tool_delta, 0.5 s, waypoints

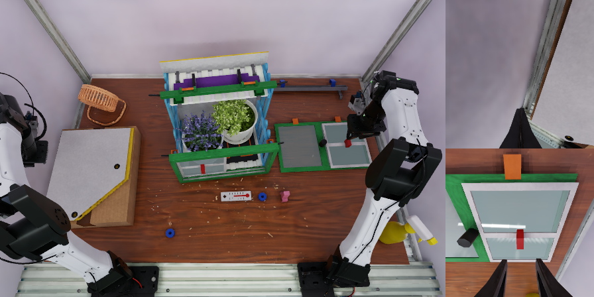R 441 799 418, 0 100 -4, 100 0 5, 37. L -560 705 283, -43 90 -7, 89 43 14, 0. Camera 875, -1 91 42, 100 1 0

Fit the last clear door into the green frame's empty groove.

R507501536498502500501 L500500500500500500500
